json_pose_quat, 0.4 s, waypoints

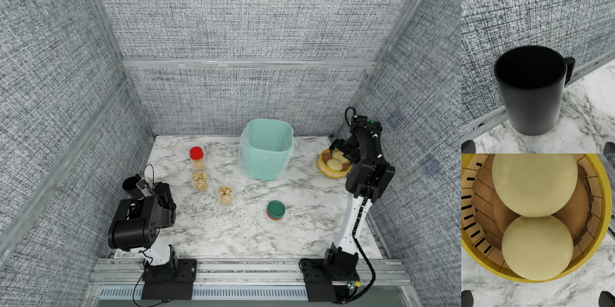R 469 -478 130, 14 -5 -99, -71 -70 -7, 92. L 298 466 89, 55 78 -30, 82 -58 -1, 93. Camera -121 71 876, 64 0 -77, 0 -100 0
{"right": {"position": [0.469, -0.478, 0.130], "rotation": [0.004, -0.919, 0.386, -0.076], "gripper": 0.092}, "left": {"position": [0.298, 0.466, 0.089], "rotation": [0.274, -0.718, -0.369, -0.523], "gripper": 0.093}}

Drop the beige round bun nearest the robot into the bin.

{"right": {"position": [0.486, -0.490, 0.089], "rotation": [0.001, -0.926, 0.369, -0.076], "gripper": 0.094}, "left": {"position": [0.329, 0.507, 0.073], "rotation": [0.327, -0.675, -0.416, -0.514], "gripper": 0.094}}
